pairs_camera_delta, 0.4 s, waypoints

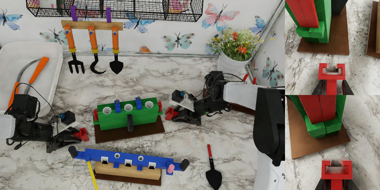R 123 78 804, -76 34 56, 10 -78 61, 30. L -223 140 722, 74 22 63, 24 79 -56, 30. Camera 698, 6 -59 -80

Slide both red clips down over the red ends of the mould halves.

R: position x=+9 y=-7 z=-9 rotation rx=+1.3 ry=+8.0 rz=+1.1 grip=-1 | L: position x=+0 y=+0 z=+0 rotation rx=+0.1 ry=+0.0 rz=+0.0 grip=-1
